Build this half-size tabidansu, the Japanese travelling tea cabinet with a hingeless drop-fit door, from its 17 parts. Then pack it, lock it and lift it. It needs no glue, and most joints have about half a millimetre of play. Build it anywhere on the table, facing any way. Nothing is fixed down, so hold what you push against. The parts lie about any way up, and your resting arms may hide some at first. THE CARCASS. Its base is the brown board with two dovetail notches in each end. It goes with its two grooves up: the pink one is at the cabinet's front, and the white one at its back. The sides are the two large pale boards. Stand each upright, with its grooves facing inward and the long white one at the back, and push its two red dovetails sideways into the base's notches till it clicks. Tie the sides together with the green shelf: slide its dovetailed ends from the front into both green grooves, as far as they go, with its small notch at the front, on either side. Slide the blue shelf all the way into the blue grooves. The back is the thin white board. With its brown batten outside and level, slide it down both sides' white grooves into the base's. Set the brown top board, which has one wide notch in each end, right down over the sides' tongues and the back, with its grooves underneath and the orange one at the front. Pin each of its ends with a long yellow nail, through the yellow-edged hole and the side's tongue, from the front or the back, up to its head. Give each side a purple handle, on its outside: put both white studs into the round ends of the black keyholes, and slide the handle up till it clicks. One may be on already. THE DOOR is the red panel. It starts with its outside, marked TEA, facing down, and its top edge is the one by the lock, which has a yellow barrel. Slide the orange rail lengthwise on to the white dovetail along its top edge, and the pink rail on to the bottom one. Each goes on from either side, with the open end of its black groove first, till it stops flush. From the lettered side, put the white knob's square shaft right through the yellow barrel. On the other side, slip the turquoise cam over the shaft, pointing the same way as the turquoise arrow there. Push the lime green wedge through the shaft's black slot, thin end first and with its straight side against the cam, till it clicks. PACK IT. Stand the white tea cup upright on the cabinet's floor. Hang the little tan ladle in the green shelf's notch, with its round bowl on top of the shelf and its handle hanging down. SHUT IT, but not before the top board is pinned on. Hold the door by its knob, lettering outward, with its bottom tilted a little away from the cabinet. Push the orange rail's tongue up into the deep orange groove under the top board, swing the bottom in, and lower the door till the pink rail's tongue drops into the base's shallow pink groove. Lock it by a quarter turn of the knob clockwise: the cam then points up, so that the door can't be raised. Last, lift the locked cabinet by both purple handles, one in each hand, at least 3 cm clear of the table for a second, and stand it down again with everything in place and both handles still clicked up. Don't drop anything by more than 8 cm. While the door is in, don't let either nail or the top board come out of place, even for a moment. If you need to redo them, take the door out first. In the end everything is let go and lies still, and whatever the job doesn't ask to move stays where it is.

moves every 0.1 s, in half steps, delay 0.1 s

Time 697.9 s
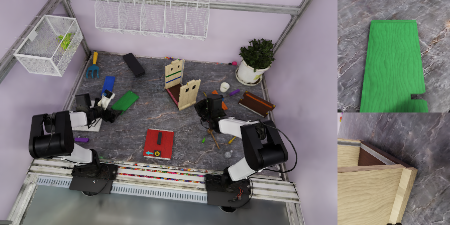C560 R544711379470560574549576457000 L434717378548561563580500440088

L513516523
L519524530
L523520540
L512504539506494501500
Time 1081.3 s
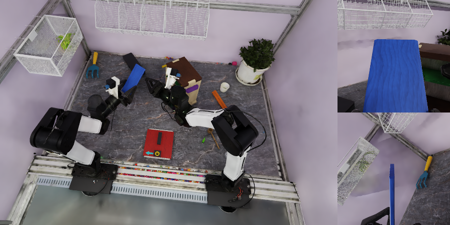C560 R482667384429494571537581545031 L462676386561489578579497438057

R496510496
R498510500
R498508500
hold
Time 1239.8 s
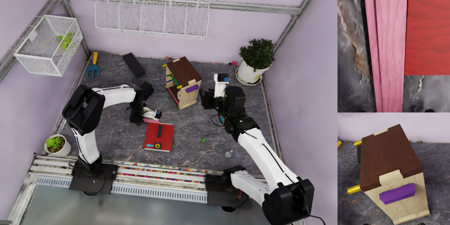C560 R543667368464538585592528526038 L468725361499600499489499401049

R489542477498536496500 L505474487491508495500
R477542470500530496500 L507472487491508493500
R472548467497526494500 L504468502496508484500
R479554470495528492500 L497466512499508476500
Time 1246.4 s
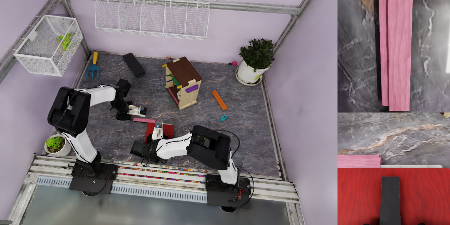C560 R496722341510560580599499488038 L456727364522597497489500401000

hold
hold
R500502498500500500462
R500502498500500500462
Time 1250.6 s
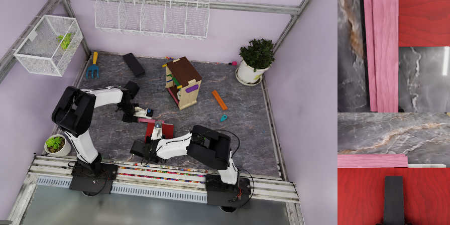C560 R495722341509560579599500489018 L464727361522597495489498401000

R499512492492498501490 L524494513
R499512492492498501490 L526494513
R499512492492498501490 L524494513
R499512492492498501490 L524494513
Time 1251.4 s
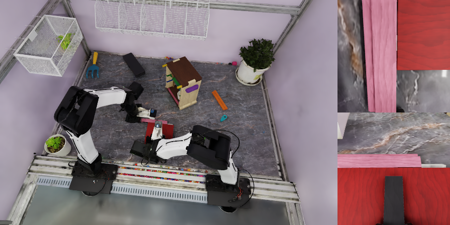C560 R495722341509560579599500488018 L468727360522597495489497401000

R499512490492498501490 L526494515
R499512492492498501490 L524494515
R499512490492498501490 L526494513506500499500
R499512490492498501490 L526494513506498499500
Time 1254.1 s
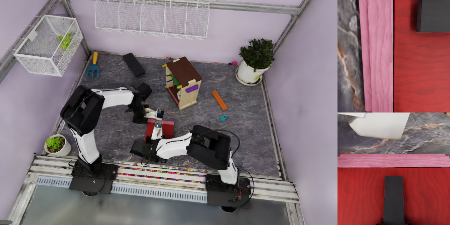C560 R495722342509560579599500488018 L477727359522597494489496401000

R494498501 L515496504
R494498501 L515496504
R496498500 L515496504
R496498498 L515496504
R496498498 L515496504
R496498498 L508496503502500498500
R496498500 L502496502
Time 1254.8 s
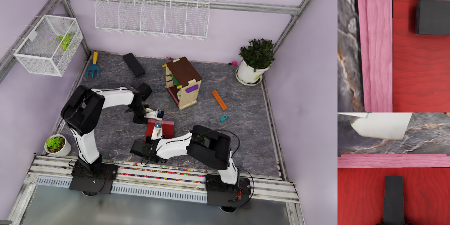C560 R495722342509560579599500488018 L477727359523597493489496401000

L496498500500500500500
L496498500
R496498498
R496498498
R496498500
hold
R496498500
R496498498
R496498498
R496498498500500502530
R496498500500500502530
R496498500500500502524
hold
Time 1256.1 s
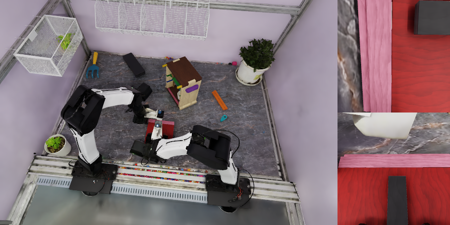C560 R494722342508560579599502488046 L477727359523597493489495401000

hold
hold
hold
hold
hold
hold
R500498500
R500496500
R500496500
R500496500
R500496500
R500496500
R500496500
R500496500
R500496500
R500496500
R500496500
R500496500
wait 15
R503492494
R507486487502502498500
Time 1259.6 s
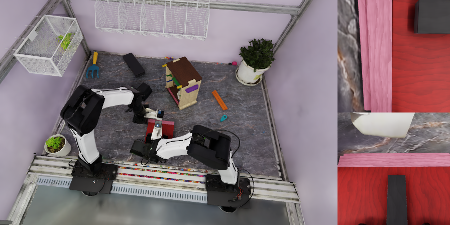C560 R495722341508561579599502488046 L477727359523597493488496401000

R510482481502504496500
R509480477504504496500
R505478471500502496500
R503478470495500494500
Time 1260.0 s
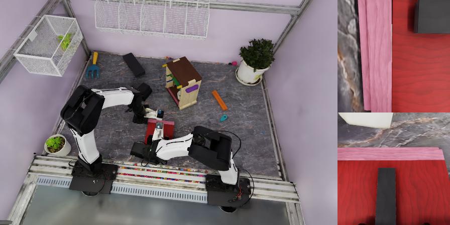C560 R497722338511562577599498487046 L477727359523597493488496401000

R519476474488494485500
R536476480481490476500
R558480495473490473500 L492496499
R576486510467488472500 L483492496498502500500
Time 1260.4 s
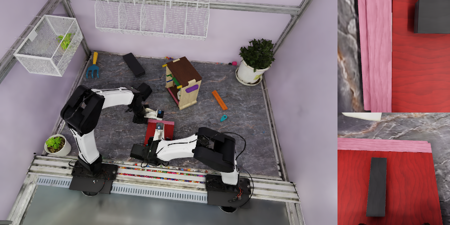C560 R499719334513567573599493489046 L477727359523597493488496401000

R588494528463488476500 L481488494
R589500536462484480500 L479484496496500498500
R561502527468482485500 L483488496
R553504526471478491500 L494486497495494494500
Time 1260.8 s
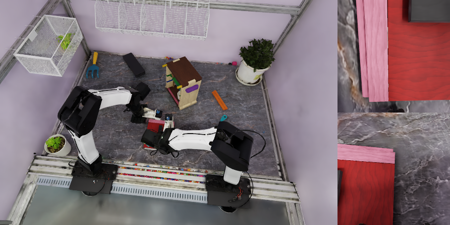C560 R513716339518578560598483492046 L474725358523597493488496401000

R555504528473476493500 L506482497497490490500
R560504531473476497500 L512480499498488486500
R563498539478476500500 L519472490500484480500
R559498540478474502500 L524468481500482478500
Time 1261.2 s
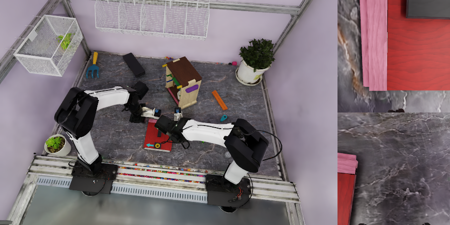C560 R525716344518586548598480500046 L474723358525597494490496401000

R559498538480472504500 L530464477501480474500
R559498540483470508500 L538460476503478472500
R561496539487468510500 L541462469503476470500
R559496542489466511500 L544462465502476468500
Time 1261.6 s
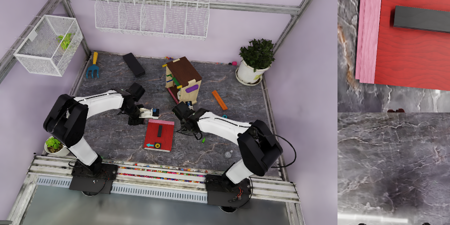C560 R538715349513592538598483507046 L475718353533594498499498400000

R532496533495470509500 L538472480501480474500
R530496535497470508500 L536476482503478473500
R536496536499468510500 L536480482505476473500
R556492546502470514500 L537480468507474471500
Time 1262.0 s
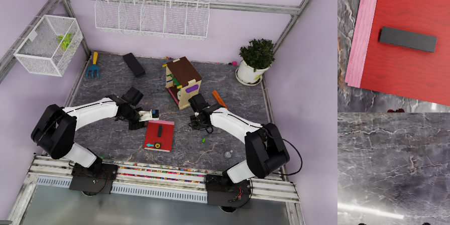C560 R548715353505594532598489517046 L477715347542591504509500400000

R541490542505476511500 L534478484507480475500
R535488540509472511500 L535482490509478475500
R537486546513468513500 L533488490509478475500
R555482556516470514500 L534492478509476473500
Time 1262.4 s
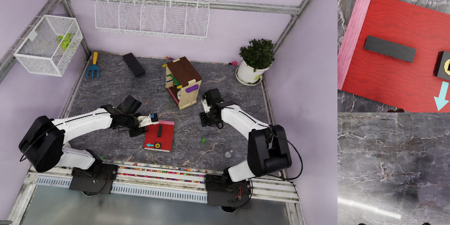C560 R558715357498595530597495523046 L480713340550586510517501402000

R544482551515476510500 L531486492509480475500
R538480554519472510500 L530490497507484477500
R541480560523470509500 L527496493508486479500
R558482566525472511500 L526506479506490479500
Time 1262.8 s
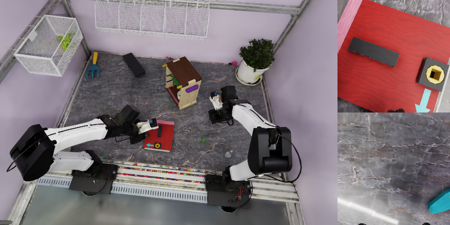C560 R568713361490594533596500529046 L481715335555582514524501403000

R549486559521476508500 L525500487506492481500
R542490556521478506500 L522504498504494485500
R540492550521480504500 L521510504505496487500
R544494547521484504500 L516516500503500492500
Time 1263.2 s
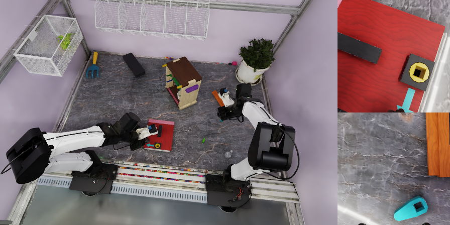C560 R578711367484591538594502534046 L482718330558580515525500403000

R543494545518488502500 L514518498503500494500
R533494545518488502500 L516512502503502494500
R525496541516490500500 L517502506503500494500
R520500538514492500500 L517496510505498491500
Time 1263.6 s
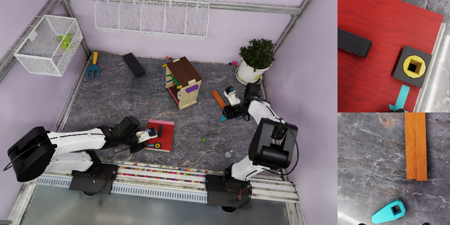C560 R584711369482589542593502536046 L481722328558580513524499403000

R518502536510494501500 L519492510505500491500
R518502536510494499500 L517492510505500493500
R520500534510494499500 L517492510503498494500
R520502532510496499500 L517492510503498494500
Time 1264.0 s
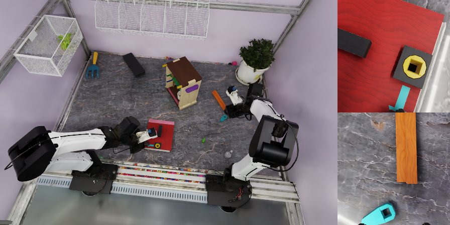C560 R587712371481588543593502536046 L482722328559580514524499403000

R518502532510496499500 L515492510503498494500
R514502531510496499500 L511492509
R507500527510494501500 L507494507
R505498526510494501500 L504496504
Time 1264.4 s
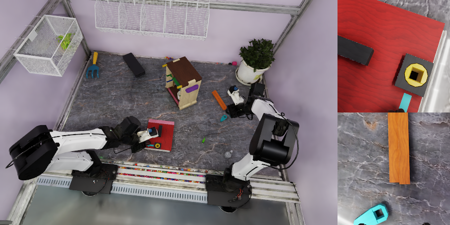C560 R589712372482588544594502535046 L483722328561578515524500403000

R505498526508494499500 L500500502
R505500526508496499500
R504500522508496499500
R502500514
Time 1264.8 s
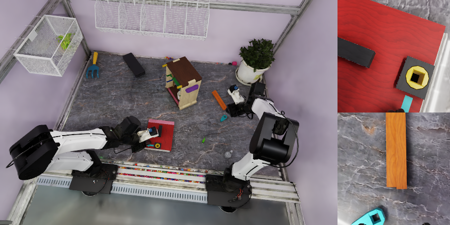C560 R589712374481587545593501537046 L484722329561578515525500403000

R501498506
hold
hold
hold
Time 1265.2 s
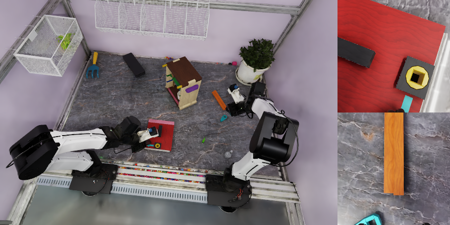C560 R590712375481586547593500538046 L484722329561578515525500403000

hold
R497516506
R492528515
R488540519
R488542521
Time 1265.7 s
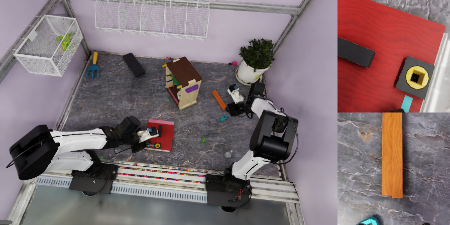C560 R590714376480586547593500538046 L484722329561578515525500403000

R486540522
R486538518
R487534512
R491524505
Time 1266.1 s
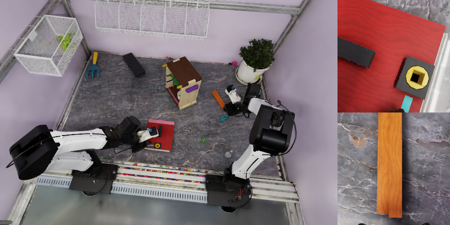C560 R589720380480586548592500538046 L484722329561578515525500403000

R490522501
R492524501
R490528501494502499500
R490530499494502499500
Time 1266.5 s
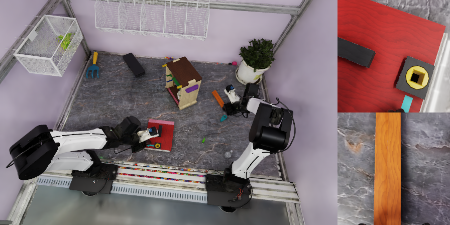C560 R588722382480585549592500538046 L484722329561578515525500403000

R490528501494502499500
R492518503
R494512501
R496508500
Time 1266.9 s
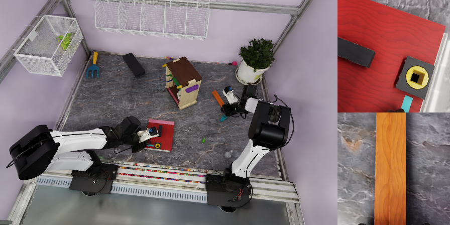C560 R588725382479586547592502538046 L484722329561578515525500403000

R496504498
R496506498
R496506498
R496506496
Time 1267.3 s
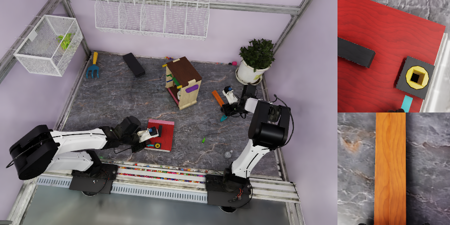C560 R587725383480586547592501538046 L484722329561578515525500403000

R498506496
R500504496
R500504496
R500504496
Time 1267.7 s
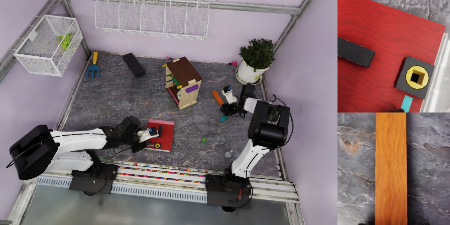C560 R587725383481586547593500537046 L483722329561578515525500403000

R500504496
R498504496
R498504496
hold
R500502498500500500460
R498502498500500500460
R500502498500500500474
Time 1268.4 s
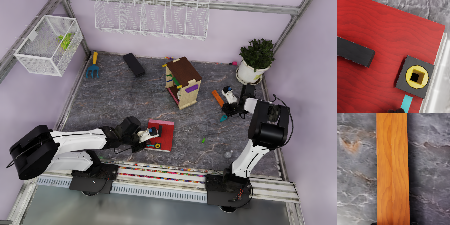C560 R587726383481586547593500537026 L483722329561578515525500403000

R500502498500500500475
R500502496498500500475
R500502496
R500502496
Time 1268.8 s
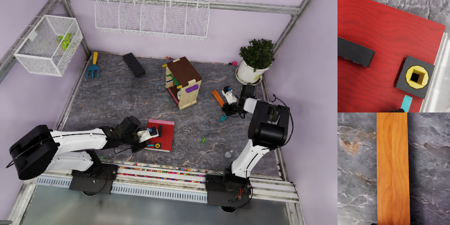C560 R587726383481586547593500537026 L483722329561578515525500403000

R500502496
R500502496
hold
R500502496
R500502496
R500502496
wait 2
R492482483496496500490
R486464467494492501490
R471456443494484501490
R462452428496478500490
R453452425500474502490
R465456454506478501490
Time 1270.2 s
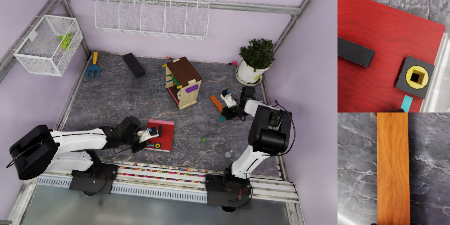C560 R583723372478590539591504542026 L483722329561578515525500403000

R463454458508476503490
R459452456510476503490
R451448443511472505490
R460452464513478505490
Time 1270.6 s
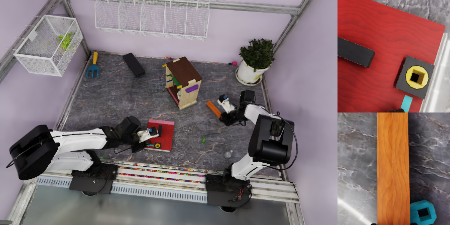C560 R578720362475591534586505550026 L483722329561578515525500403000

R460454462513478505490
R457460455511476505490
R451458441511474505490
R449454437511470505490
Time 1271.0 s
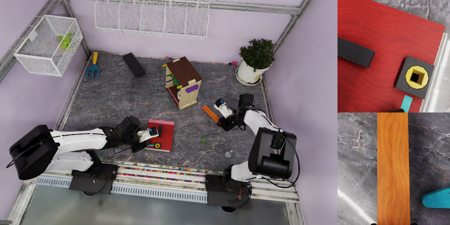C560 R573716353471590532581505558026 L483722329561578515525500403000

R446456436511470505490
R448462435509470507490
R446468432507468507490
R448470429507466507490
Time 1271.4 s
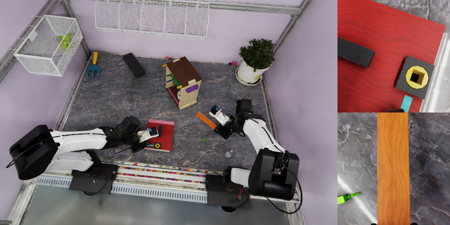C560 R566712342467590529573504569026 L483722329561578515525500403000

R448472431507468507490
R448476429509466507490
R446480428509462507490
R450484435509466507490
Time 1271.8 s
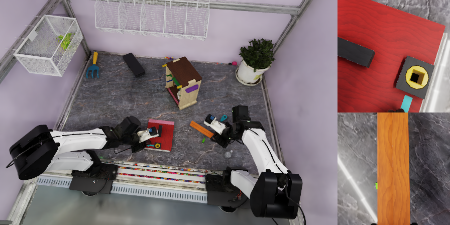C560 R559710331463590524561504579026 L483722329561578515525500403000

R449492437511460509490
R445498438513456511490
R442506446517450512490
R441510458520448514490
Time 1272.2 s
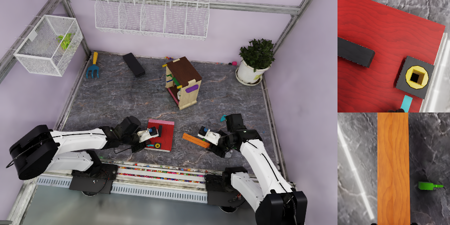C560 R552711319458589517543503590026 L483722329561578515525500403000

R447514478522452514490
R449518492524456515490
R459520509522466514490
R468520520519474512490
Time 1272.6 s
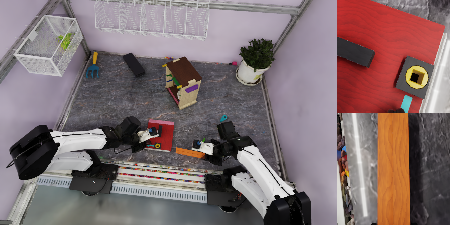C560 R546717311454588508520502598026 L483722329561578515525500403000

R473512525515482512490
R478508521513488511490
R480502518511492511490
R484500516511496511490
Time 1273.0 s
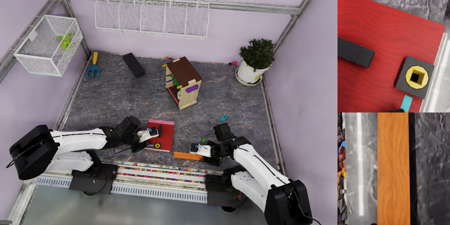C560 R545723310453588504513502599026 L483722329561578515525500403000

R485500514509498511490
R485502512507498511490
R485502512507498509490
R487502512505498509490
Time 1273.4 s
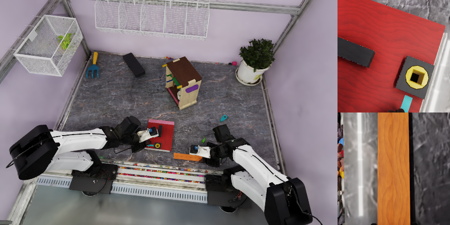C560 R545725310453588504513502599026 L483722329561578515525500403000

R489498511507500509490
R489496511507500507490
R493494511507500505490
R495494511506500503490
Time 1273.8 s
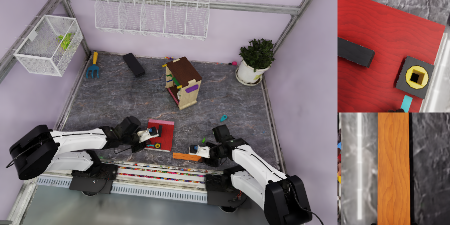C560 R544726310451587505512502599026 L483722329561578515525500403000

R495494511506500503490
R495494511506500503490
R495494511504500504490
R495494509
R497496506
R496496504
R496496504
R496496502
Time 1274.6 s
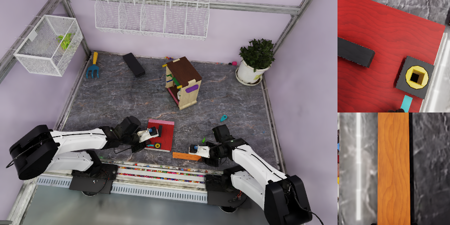C560 R543726311451587505512501599026 L483722329561578515525500403000

R498496502
R498496500
hold
R496498500
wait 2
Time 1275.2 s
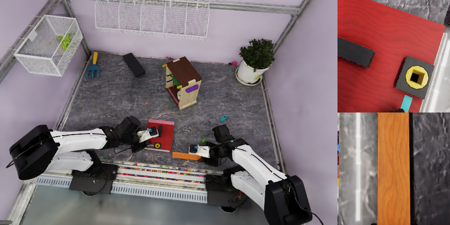C560 R543725311450587506512501599026 L483722329561578515525500403000

L502504500
L502508500
L502510500
L504510502
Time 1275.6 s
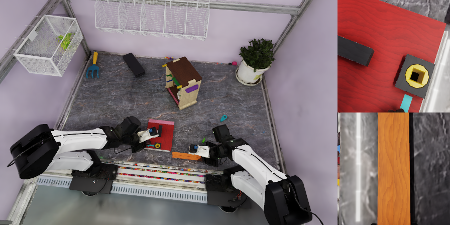C560 R543725311450586506512501599026 L483722329560579515525499403000

L504512502
L504514500
L500514498
L498512496
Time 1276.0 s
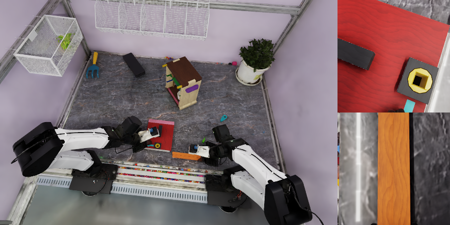C560 R543725311450586505512501599026 L484723329561578515525499403000

L496510496
L495510494
L493510495
L493512495
